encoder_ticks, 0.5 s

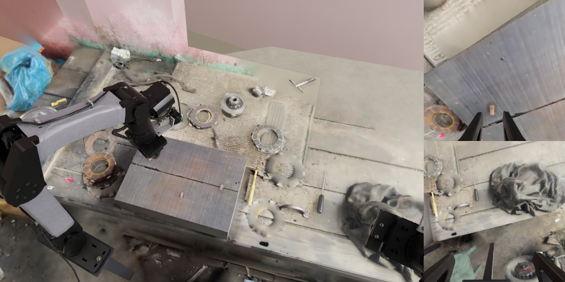R joints -14 76 99 -85 -6 -11, 273 -355 322, 48 1 -88, -1 -100 -2, 92. L joints -15 96 76 -67 1 3, 302 230 123, 5 -2 -100, -31 -95 0, 25. Camera 8 -110 861, 47 24 -85, 45 -89 0
1888,2915,3176,1085,1976,1918,92,1875,3137,2916,1289,2060,2084,25

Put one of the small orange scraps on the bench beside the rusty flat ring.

1888,2915,3176,1085,1976,1918,92,1880,3147,2900,1294,2059,2089,25
